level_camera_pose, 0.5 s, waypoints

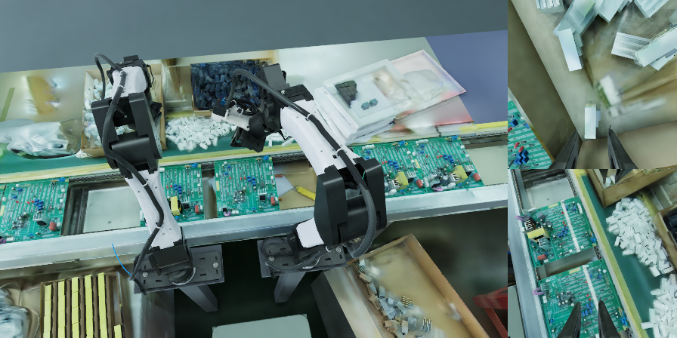R -44 684 468, -62 78 14, 22 1 97, 14. L -307 800 576, -11 99 2, 19 0 98, 26. Camera 1106, 0 87 49, 100 -1 0
R489671367438578514522501597014 L423700394489599502519500598026

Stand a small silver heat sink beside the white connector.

R489671367438578513522501598014 L424703394489599501519501598026
